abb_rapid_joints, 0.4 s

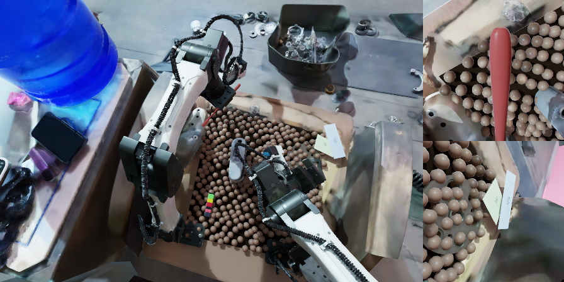R joints 41 66 37 -43 53 -10, 247 -163 130, 67 -48 -57, 33 -49 80, 94. L joints -10 115 111 -76 9 25, 412 103 169, 14 -19 -97, -58 -81 7, 10. Camera 87 17 776, 30 15 -94, 19 -98 -10
T_ROB_R: MoveAbsJ [41.0,65.8,36.9,-42.9,53.2,-10.3], vmax, fine, tool0;
T_ROB_R: g_MoveTo 94.0;
T_ROB_L: MoveAbsJ [-9.6,115.1,111.2,-76.0,9.4,24.5], vmax, fine, tool0;
T_ROB_L: g_MoveTo 10.0;

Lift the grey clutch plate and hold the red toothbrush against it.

T_ROB_R: MoveAbsJ [51.2,82.7,27.9,-28.0,70.9,-6.2], vmax, fine, tool0;
T_ROB_L: MoveAbsJ [-8.2,112.3,112.6,-74.0,11.1,29.7], vmax, fine, tool0;
T_ROB_L: g_MoveTo 0.0;
